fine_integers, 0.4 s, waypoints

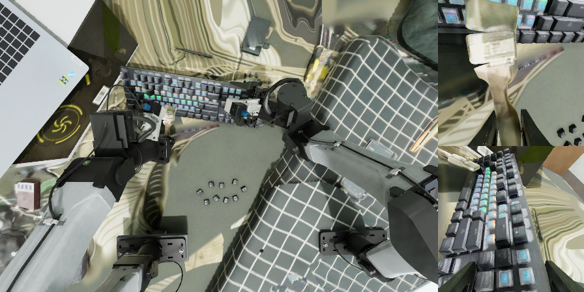R 444 53 82, 44 80 -41, 86 -24 45, 75. L 322 239 81, 22 -31 -92, -21 -94 27, 26. Camera 317 99 605, -3 -1 -100, -3 -100 1
44368,5269,8227,-16925,-17139,-15047,7517,32246,23894,8134,28088,-2528,3601,2564

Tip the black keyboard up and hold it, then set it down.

44365,5276,8223,-16929,-17121,-15038,6226,33059,28759,7370,28376,-2719,3495,0
